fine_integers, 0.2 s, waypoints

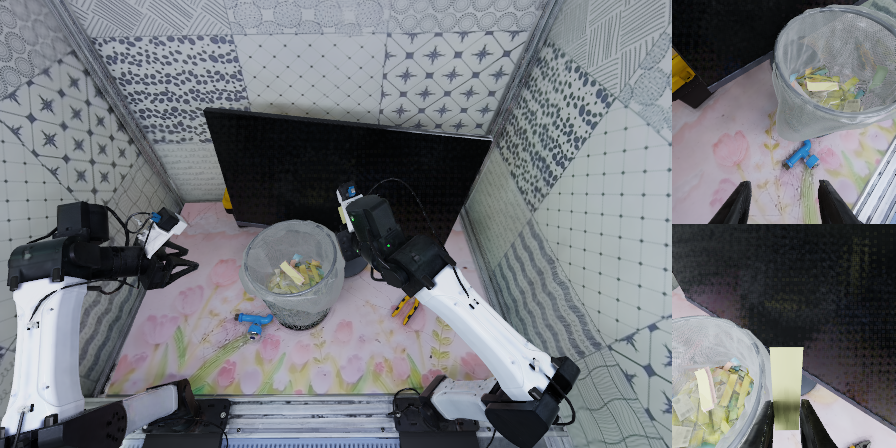R 316 -100 363, 78 29 -55, 40 -91 8, 18. L 247 255 344, 48 -55 -69, -75 -67 1, 45. Camera -103 -76 888, 63 1 -77, 0 -100 -2
31634,-9969,36343,-25962,-5984,-14233,1760,24749,25519,34421,23912,-10649,10202,4522

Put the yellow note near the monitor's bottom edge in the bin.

29338,-4100,33480,-27056,-8246,-10342,1374,24672,25446,34511,23968,-10597,10162,4506
